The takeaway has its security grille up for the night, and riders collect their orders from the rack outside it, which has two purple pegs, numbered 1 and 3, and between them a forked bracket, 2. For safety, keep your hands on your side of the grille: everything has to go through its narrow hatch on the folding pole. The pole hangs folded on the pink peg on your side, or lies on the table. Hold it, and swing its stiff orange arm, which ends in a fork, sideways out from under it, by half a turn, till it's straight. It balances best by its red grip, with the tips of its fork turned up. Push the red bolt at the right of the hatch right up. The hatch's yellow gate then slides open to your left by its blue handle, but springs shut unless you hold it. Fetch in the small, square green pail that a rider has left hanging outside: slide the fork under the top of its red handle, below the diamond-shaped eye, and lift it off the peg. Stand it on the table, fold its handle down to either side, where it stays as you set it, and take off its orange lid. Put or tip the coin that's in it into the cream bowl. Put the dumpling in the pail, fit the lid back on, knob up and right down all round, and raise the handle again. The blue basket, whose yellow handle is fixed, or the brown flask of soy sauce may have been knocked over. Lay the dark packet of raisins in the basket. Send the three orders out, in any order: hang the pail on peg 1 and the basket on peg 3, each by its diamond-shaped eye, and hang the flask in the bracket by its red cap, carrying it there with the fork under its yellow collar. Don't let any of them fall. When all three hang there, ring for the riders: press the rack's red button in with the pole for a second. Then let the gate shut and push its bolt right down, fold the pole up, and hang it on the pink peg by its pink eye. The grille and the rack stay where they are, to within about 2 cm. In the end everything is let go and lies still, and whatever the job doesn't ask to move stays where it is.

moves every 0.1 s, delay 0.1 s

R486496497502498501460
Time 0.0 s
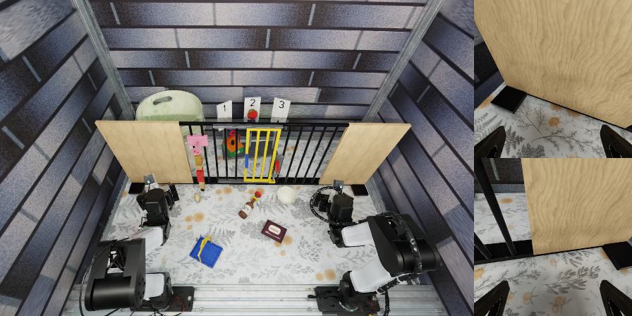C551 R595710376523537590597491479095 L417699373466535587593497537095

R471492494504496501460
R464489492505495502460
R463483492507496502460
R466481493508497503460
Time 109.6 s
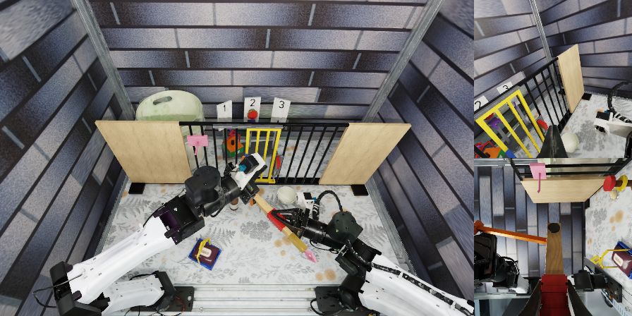C551 R523662326408503539503600498023 L515625344579504561559522422000

R499500498 L469511529485498485500
L473513525489499489500
L476514522493499492500
L479513518497500495500
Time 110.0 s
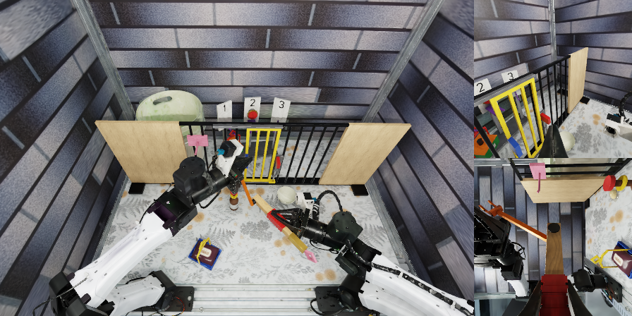C551 R523662326408503539503600498023 L506628353578503563563504422000

L480515518499499496500
R499495499 L482523517
R499493499 L483529517
R499493499 L483533518498499500500
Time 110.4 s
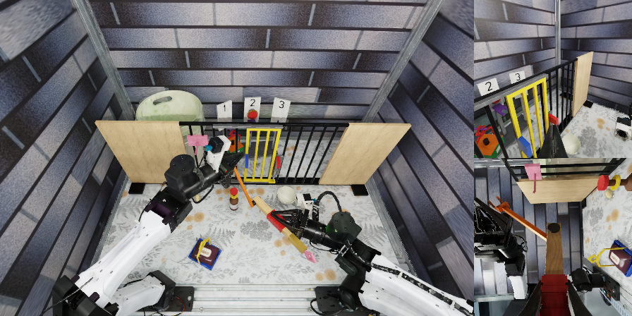C551 R523664326408505539504600495023 L500629358577499563563502423000

R500492499 L483536519
R500492499 L485541517497499501500
R500492499 L486543516496499501500
R500492499 L488546513495499502500
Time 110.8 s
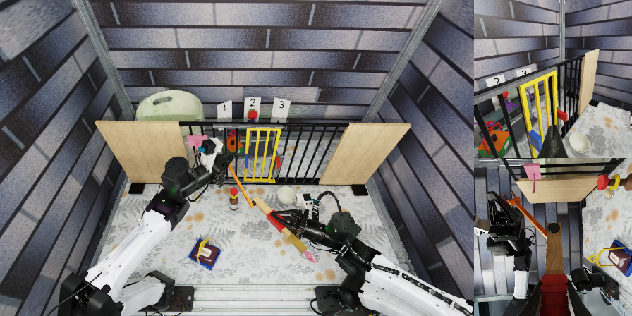C551 R523664326408506539504600495023 L495637364576496565565503424000

R500492499 L488548513494499502500
R500492499 L491550510493500502500
R500493499 L493551507493500502500
R500493499 L496541503493500502500
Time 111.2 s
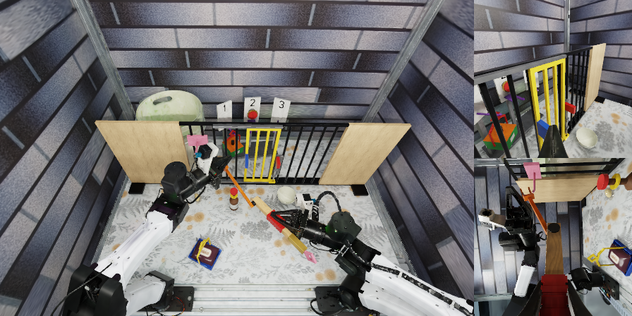C551 R523664326408506539504600496023 L492644367575496566566503425000

R500493499 L498539501493501502500
R500493500 L498537500493501502500
R500493500 L498540501492501502500
R500494500 L498539501491501503500
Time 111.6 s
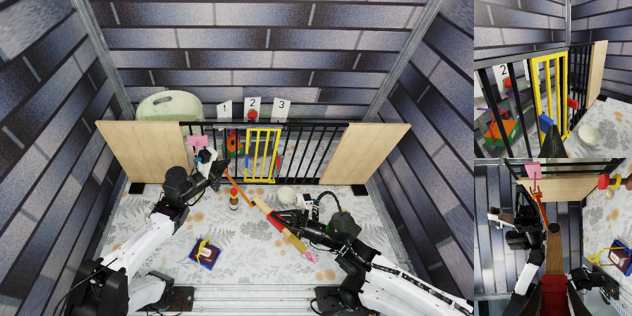C551 R523664326408505538504600496023 L491648367575495566566504425000

R500494500 L498537500491501503500
R500494500 L498536499491502502500
R500495500 L498537499491502502500
R500496501 L499539500490502503500
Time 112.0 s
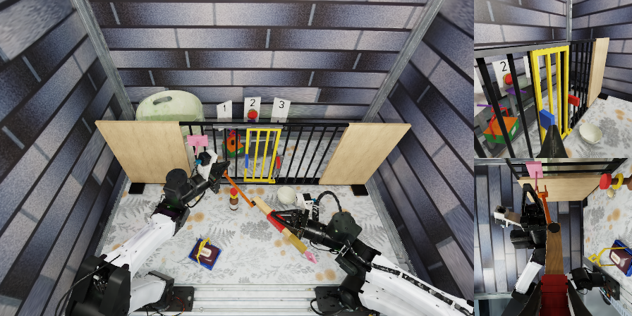C551 R523663326408505538504600497023 L491651368575495566567504425000

R500496501 L499538499490501503500
R500497501 L499537499491501503500
R500498501 L499535498491501502500
L499533499491501502500
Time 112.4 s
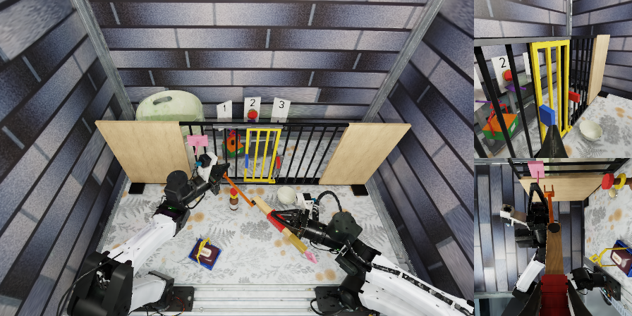C551 R522663326408504538503600497023 L491654368575496566567503425000

L499530498491501502500
L499529498491501503500
L499529498490501503500
L499530498490501503500
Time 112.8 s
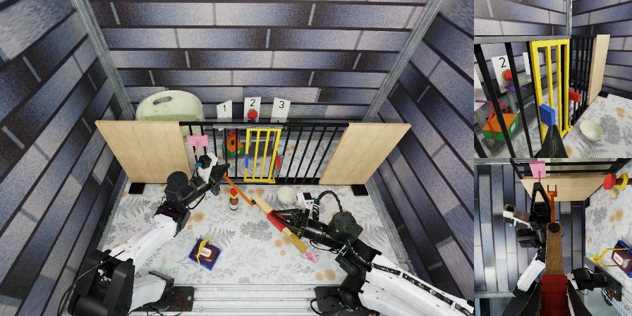C551 R522662326408503538503600498023 L490655368575496566567503425000

L499527499491501502500
L499523499492501502500
R501497501 L500518499493501502500
R501495501 L500512499495501501500
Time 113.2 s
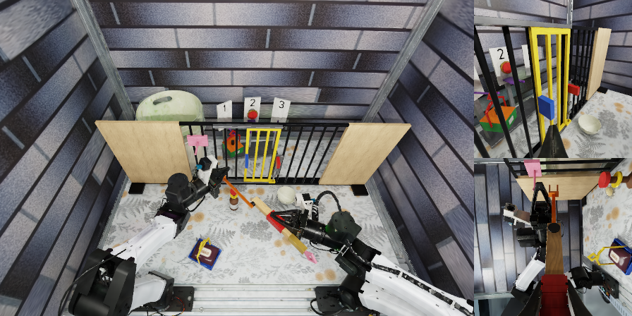C551 R522664326407506537505600496023 L490659368575499566566501425000

R501493501502502502490 L501509500496501501500
R501492501502502502490 L501507500497501501500
R501492501502502502490 L501506500
R501492501503501502490 L500504499
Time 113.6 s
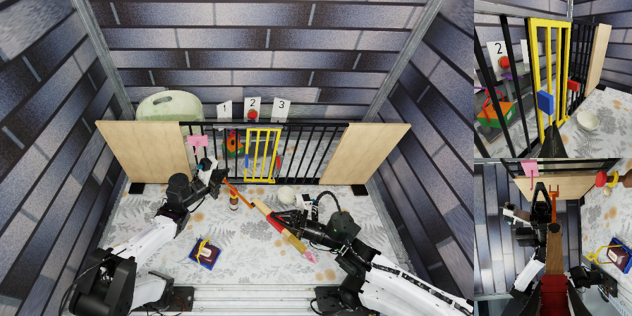C551 R522665326408507537506600495023 L490661368575502566566499425000

R501491501503501503490 L500501499
R501490500503501503490
R501490501503501503490
R503498501504503498490 L500488496498502500500
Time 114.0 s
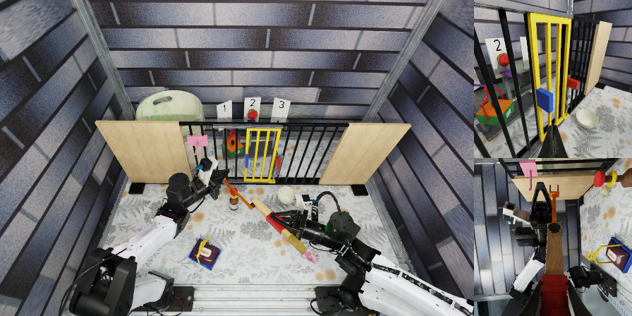C551 R522665325408508537506600494023 L490662367575503566566499425000

R505506502505504493490 L500477493496503501500
R509510499509506488490 L490470487498502500500
R512514498511507484490 L479463482502500499500
R514521494511508479490 L471468482506496500500
